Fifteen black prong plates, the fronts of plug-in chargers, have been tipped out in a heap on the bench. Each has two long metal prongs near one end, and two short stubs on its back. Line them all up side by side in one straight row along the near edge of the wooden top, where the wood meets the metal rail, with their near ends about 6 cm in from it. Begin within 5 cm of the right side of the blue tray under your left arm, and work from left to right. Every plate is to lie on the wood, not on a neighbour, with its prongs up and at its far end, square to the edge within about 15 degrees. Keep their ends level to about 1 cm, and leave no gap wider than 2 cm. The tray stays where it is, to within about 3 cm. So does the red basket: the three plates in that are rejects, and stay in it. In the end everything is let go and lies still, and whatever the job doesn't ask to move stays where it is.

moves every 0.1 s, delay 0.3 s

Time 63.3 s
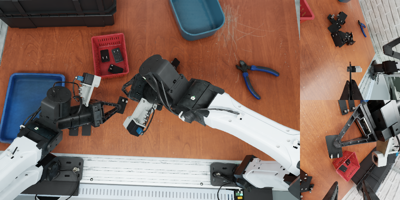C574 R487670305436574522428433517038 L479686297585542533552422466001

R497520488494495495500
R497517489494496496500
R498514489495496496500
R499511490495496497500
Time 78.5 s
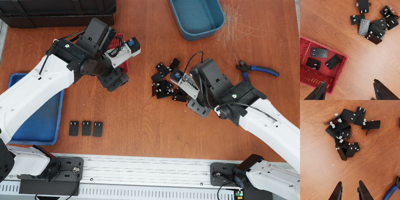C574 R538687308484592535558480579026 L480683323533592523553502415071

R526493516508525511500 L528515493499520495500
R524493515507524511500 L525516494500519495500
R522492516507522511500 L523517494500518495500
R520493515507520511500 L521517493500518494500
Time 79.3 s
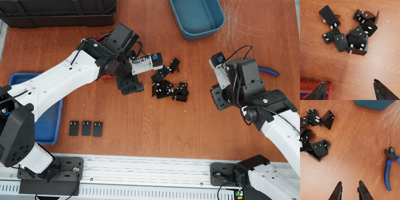C574 R556685314488587548590489542026 L494692321543590509521500402071

R510495510506511506500 L509516489497510498500
R508494509506509505500 L506514489497509498500
R506494510506508505500 L506512489497508498500
R507494510506508505500 L506511489498508498500
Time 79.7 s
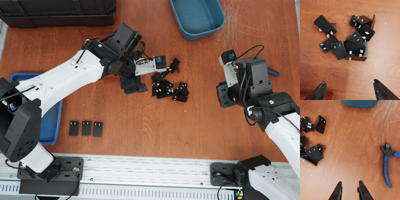C574 R559684315489586550595494531026 L498694321547588507512502401071

R509495510506508505500 L507514488497508498500
R509494509506508505500 L506515488497509498500
R505494508506506503500 L504513487496507499500
R502495508506504502500 L502510487496506499500
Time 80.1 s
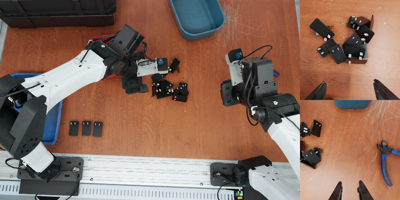C574 R561684316489585552597498525026 L499696322549587506507503400071

R501495507505503501500 L501508487496504499500
R501496507505503501500 L500508488496504499500
R501496507505503501500 L500508487495504500500
R501496507505503501500 L499509487495504500500
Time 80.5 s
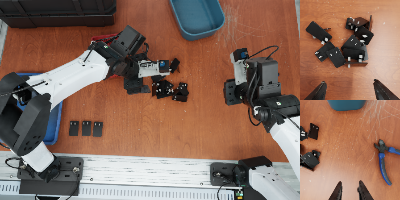C574 R563684316489584553598500521026 L501697322550587505504503400071

R502496506504502501500 L498509488495503501500
R502496505503502500500 L497508489496502501500
R501498503 L497506493497501501500
L498503496
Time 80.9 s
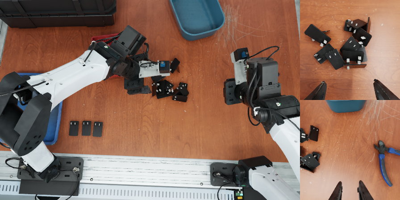C574 R563684317489583555598501519026 L501698321551586503502503400071

hold
R502500499
hold
hold
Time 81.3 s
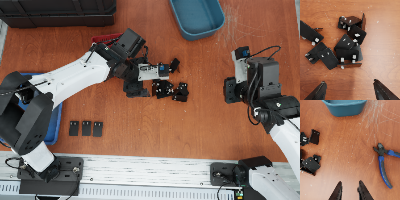C574 R563683318488582557598501519026 L501699319550586500500500400071

hold
hold
hold
L505508501500499500511
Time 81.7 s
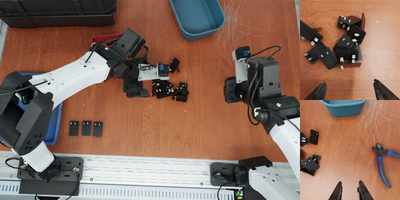C574 R563682318489581557598500518026 L501699318550586500500499400071

L511516501500499500511
L514521502501499500505
L515521503
L513515506
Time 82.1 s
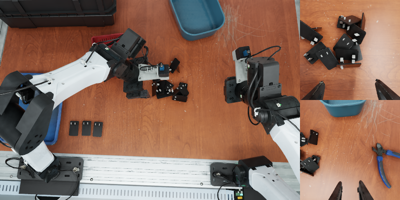C574 R563682318490581557598500518026 L501700318550587499500499400079

L511511508503497499500
L508508508503497499500
L507506508503497500500
L504504507503498500500
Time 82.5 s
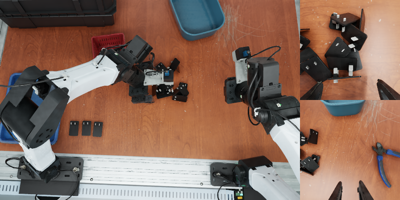C574 R563683318490582557598500518026 L505707317550587497498497400081

L503502506502498500500
L502500507503498500500
L501500506503498500500
L501500506502498500500
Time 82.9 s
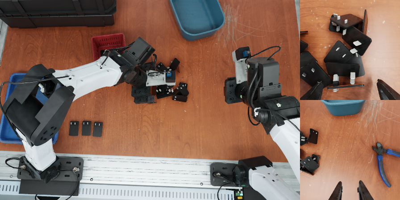C574 R563683318490582557598500518026 L506709317550586497499497400081

L501500506502498500500
L500500505502498501494
L500500504502498501494
L500500503501499501489
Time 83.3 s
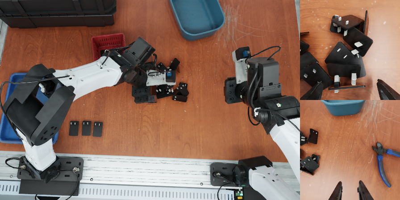C574 R563683318490582557598500518026 L507709318551586498499498400081

L501500501500499500489
L501499500500500500489
L501499500500500500489
L501499500500500500489
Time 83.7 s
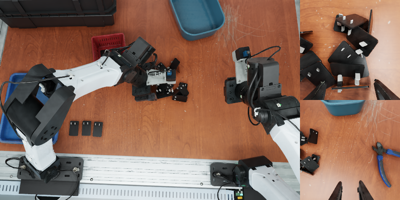C574 R563683318490582557598500518026 L507710319550587500501500400070

L501499500500500500489
L500499501500500500489
L500499500500500500489
L500499501500500500489
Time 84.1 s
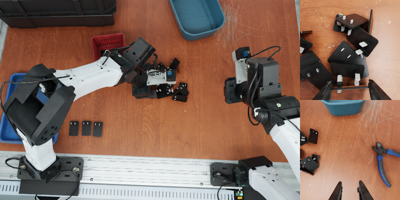C574 R563683318490582557598500518026 L507710319550587500501500400053

L500499501500500500494
L500499500500500500494
L500494500500500500494
L500489500500500500504
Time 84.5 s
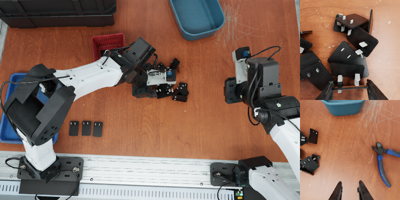C574 R563683318490582557598500518026 L507710319550587500501500400049

L500477500
L501466501
L501457501
L500452500
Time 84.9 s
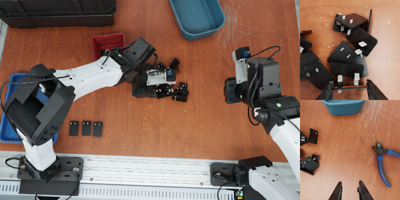C574 R563683318490582557598500518026 L507709318549587499501499400049

L499462498
L498476497
L497487496
L497491496
